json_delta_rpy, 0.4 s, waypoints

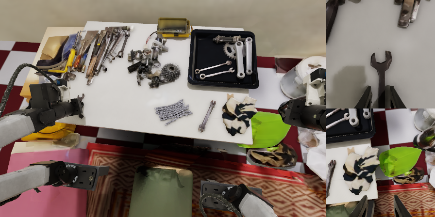R 277 -413 174, 42 -5 -90, -12 -99 0, 38. L 283 355 17, 48 14 -86, 28 -96 0, 28. Camera 102 -84 618, 32 9 -94, 12 -99 -6

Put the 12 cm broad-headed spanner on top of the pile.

{"right": {"position": {"x": 0.1, "y": 0.2, "z": 0.1}, "rotation": {"roll": 0.0, "pitch": 0.0, "yaw": -0.1}, "grip": 0.42}, "left": {"position": {"x": -0.1, "y": -1.0, "z": -6.4}, "rotation": {"roll": -0.2, "pitch": 0.3, "yaw": -0.2}, "grip": 0.28}}
